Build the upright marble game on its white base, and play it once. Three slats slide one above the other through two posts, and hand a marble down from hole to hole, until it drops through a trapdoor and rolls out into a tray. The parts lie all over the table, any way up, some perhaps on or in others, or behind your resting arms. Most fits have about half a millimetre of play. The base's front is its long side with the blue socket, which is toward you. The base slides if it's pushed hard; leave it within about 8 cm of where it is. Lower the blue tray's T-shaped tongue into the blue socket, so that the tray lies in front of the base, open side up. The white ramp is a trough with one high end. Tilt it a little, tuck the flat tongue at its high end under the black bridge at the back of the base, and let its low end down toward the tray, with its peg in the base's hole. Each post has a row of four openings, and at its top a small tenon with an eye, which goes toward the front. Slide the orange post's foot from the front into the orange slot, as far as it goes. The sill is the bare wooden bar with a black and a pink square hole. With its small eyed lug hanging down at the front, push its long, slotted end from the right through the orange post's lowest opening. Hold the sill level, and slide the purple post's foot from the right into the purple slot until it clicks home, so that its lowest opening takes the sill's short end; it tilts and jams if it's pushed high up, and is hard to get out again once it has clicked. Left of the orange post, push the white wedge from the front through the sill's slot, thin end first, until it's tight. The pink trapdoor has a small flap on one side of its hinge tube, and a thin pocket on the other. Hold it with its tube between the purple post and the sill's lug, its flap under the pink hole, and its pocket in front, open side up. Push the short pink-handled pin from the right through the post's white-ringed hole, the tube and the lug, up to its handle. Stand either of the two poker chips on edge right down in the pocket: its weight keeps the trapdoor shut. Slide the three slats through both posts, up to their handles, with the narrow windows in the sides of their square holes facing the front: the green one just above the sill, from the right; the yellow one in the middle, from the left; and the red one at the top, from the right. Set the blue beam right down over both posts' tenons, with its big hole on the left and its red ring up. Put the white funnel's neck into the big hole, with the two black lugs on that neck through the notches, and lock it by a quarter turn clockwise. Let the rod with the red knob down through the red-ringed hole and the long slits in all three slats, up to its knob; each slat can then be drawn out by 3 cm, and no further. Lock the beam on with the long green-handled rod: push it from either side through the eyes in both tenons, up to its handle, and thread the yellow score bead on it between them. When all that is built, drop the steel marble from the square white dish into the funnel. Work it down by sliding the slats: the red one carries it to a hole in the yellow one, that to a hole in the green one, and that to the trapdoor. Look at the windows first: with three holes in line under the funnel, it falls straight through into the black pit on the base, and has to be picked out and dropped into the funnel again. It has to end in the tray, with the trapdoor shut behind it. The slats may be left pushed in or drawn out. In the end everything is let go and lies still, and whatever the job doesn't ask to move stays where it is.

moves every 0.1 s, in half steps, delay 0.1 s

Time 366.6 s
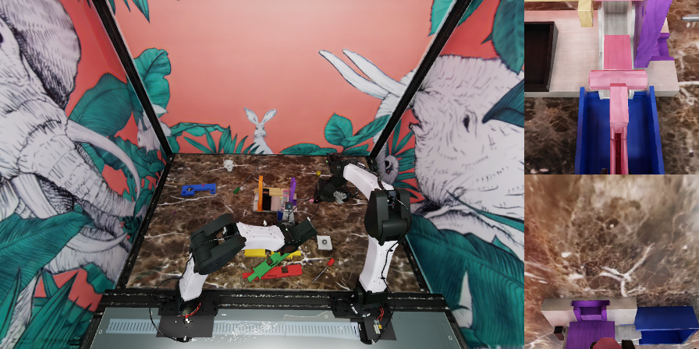C550 R560699381463593501494499400013 L527705357503565576600500496009

R499496505
R499496505
R496496505 L501500509
R491496505 L501498513
R491496505 L503498512
R490496506 L503498512
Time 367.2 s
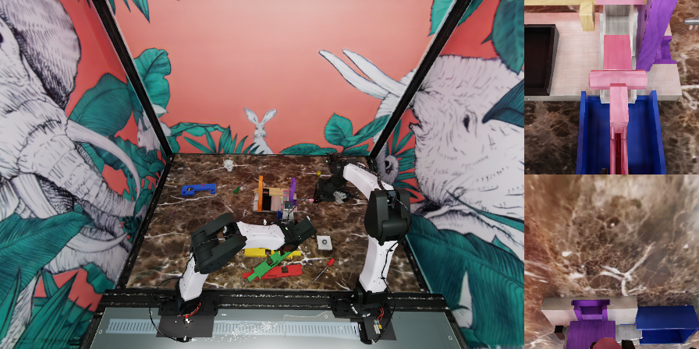C550 R560699381463593501494499400013 L527705359502565576600501496009

R490494506 L504500514
R492494507 L504500511
R491494505 L504500511
R491496505 L504500511
R491496505 L505502509
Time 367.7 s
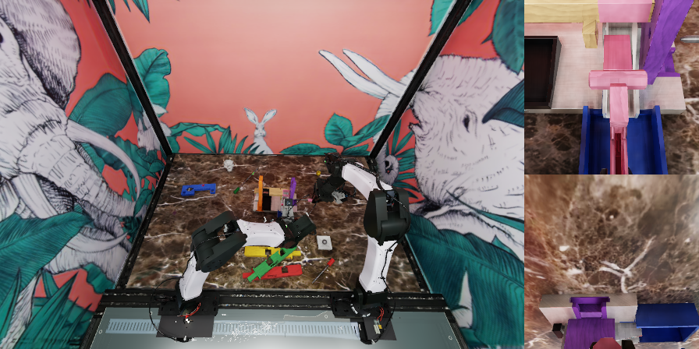C550 R558699381463593501494499400013 L527705362501564576600501497009

R494496506 L507502512498504497492
R496496505 L507502512498504497492
R499496505 L508502509498504497492
R499496505 L509502504
R499496505 L509502499
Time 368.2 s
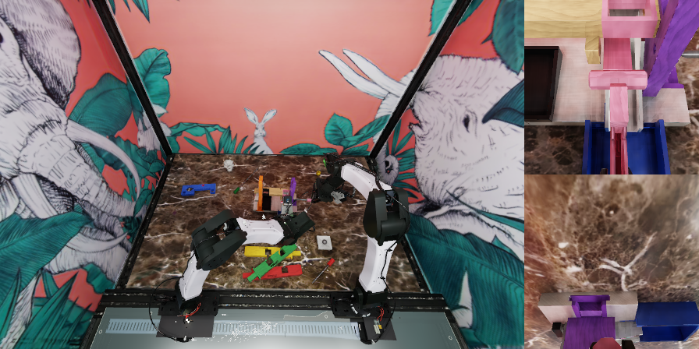C550 R558699381462593501494499400013 L526704364501564577600501497009

R499496505 L510502497
R499496505 L510502497
R498496504 L508502498
R499498503 L508502498
L507502496
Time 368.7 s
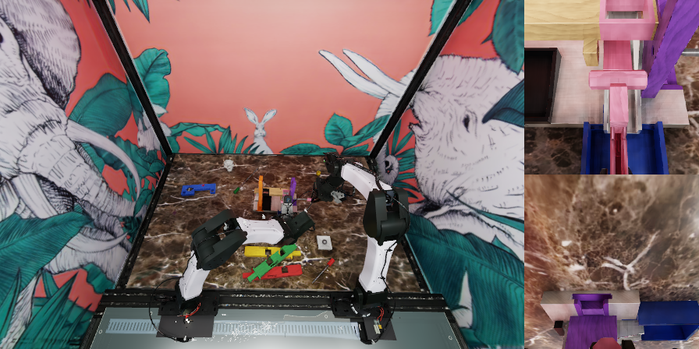C550 R558699381462593502494500400013 L527704365502564577600501497009

L507502496
L507502496
L507502496
L507502496
L507502496
L505502497
L503500498
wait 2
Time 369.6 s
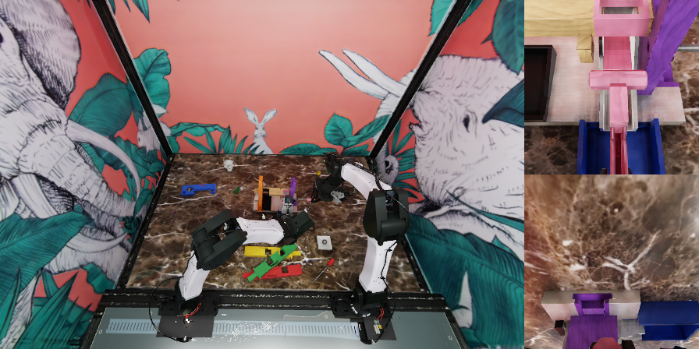C550 R558698381462593502494500400013 L527705364503565576600500496009

hold
R496498500
R491498501501498502490
R491498501
R495500499
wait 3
R497502499
R496502500
R494502501500498500490
R493502500
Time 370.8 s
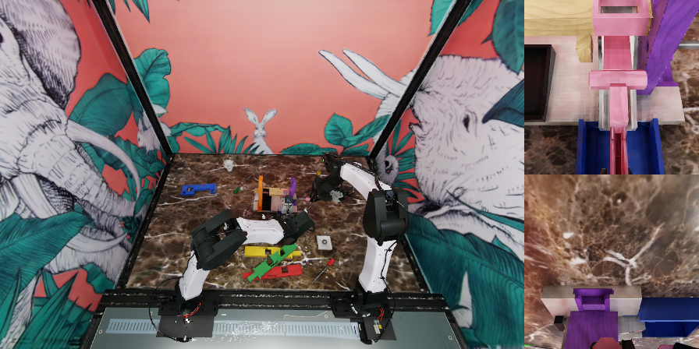C550 R556698382462592503495500400013 L527705364503565576600500496009

R494502501
R492502502
R492502502500498500490
R492502502
R491502501
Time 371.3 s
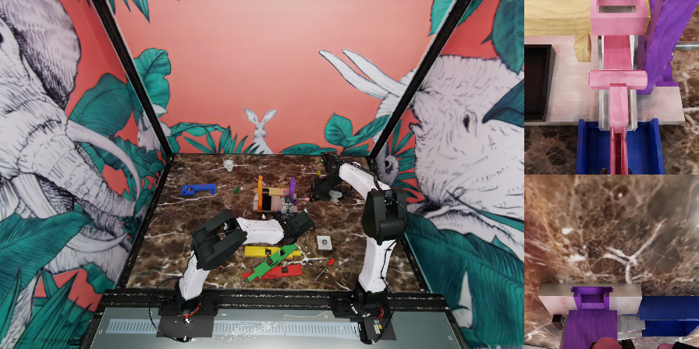C550 R555698382461592502496500400013 L527705364503565576600500496009

R492502502500498500490
R494502501
hold
hold
hold
